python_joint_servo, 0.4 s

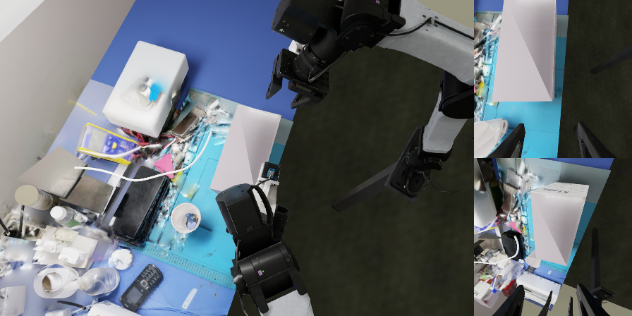R joints 21 109 125 -87 -14 90, 365 -132 268, 22 33 -92, -88 -33 -33, 55. L joints -32 88 78 -52 18 34, 290 64 194, 22 -50 -84, -94 -33 -5, 56. Camera 265 181 867, 17 -25 -95, -83 -56 0
right.servo_j([0.361, 1.903, 2.184, -1.511, -0.236, 1.564])
right.gripper.move(0.055)
left.servo_j([-0.565, 1.536, 1.369, -0.899, 0.307, 0.593])
left.gripper.move(0.056)

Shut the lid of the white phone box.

left.servo_j([-0.565, 1.532, 1.366, -0.889, 0.300, 0.589])
left.gripper.move(0.055)
